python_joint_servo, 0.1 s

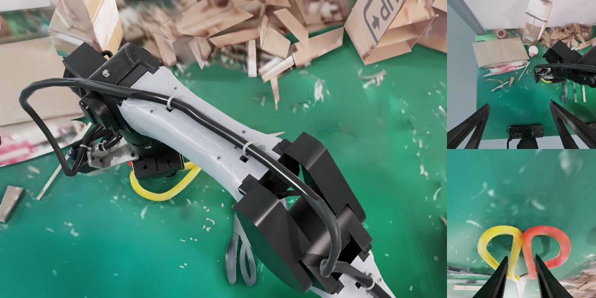R joints 44 141 123 -75 6 -55, 346 79 31, 3 -10 -99, 99 16 2, 39. L joints 12 76 99 -85 7 10, 270 267 313, 49 -2 -87, -1 -100 1, 92. Camera 53 14 803, 36 -3 -93, -7 -100 0
right.servo_j([0.767, 2.460, 2.150, -1.317, 0.107, -0.963])
right.gripper.move(0.039)
left.servo_j([0.202, 1.326, 1.729, -1.480, 0.122, 0.182])
left.gripper.move(0.092)

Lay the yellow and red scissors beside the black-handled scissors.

right.servo_j([0.788, 2.416, 2.159, -1.384, 0.100, -0.933])
right.gripper.move(0.026)
